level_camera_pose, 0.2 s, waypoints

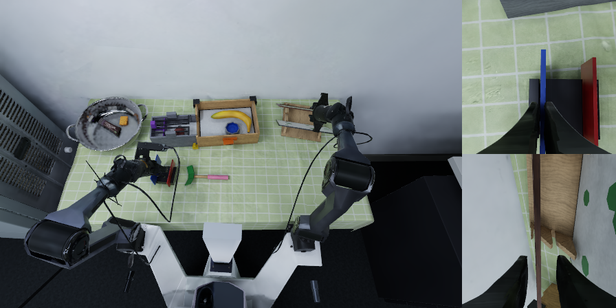R 341 769 589, -5 77 64, -13 63 -77, 21. L -278 843 383, 4 89 46, 100 0 -10, 4. Camera 938, 2 89 46, 100 -2 0
R585692397495577564487563423021 L431711346504589546600500490004

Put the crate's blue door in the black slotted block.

R585692397495577564486563423020 L431715346504589545600501491000
